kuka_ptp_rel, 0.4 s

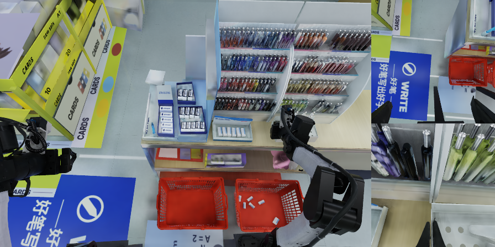R joints -19 105 58 10 -11 -12, 475 -436 84, 80 -7 -59, -4 -100 6, 2. L joints 13 77 99 -84 7 12, 273 356 307, 49 -1 -87, 0 -100 1, 92. Camera 47 -8 871, 49 -3 -87, -5 -100 0

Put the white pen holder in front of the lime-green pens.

R: PTP_REL {A1 1.97, A2 2.59, A3 1.26, A4 1.34, A5 1.78, A6 1.67}
R: GRIP(0.3)
